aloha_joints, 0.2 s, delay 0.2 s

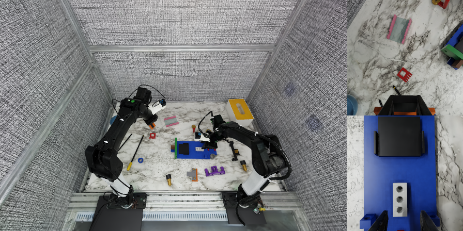R joints 17 99 62 -41 -29 -68, 300 -129 72, 3 51 -86, 100 -4 1, 39. L joints -17 96 99 -65 7 37, 377 170 251, 40 -25 -88, -78 -59 -19, 25. Camera -138 52 897, 64 0 -77, 0 -100 -1
[-0.291, 1.677, 1.731, -1.139, 0.124, 0.643, 0.27, 0.301, 1.722, 1.082, -0.724, -0.500, -1.182, 0.41]

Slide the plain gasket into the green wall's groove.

[-0.339, 1.166, 0.977, -0.509, 0.667, 0.477, 0.00, 0.305, 1.728, 1.069, -0.716, -0.535, -1.190, 0.42]
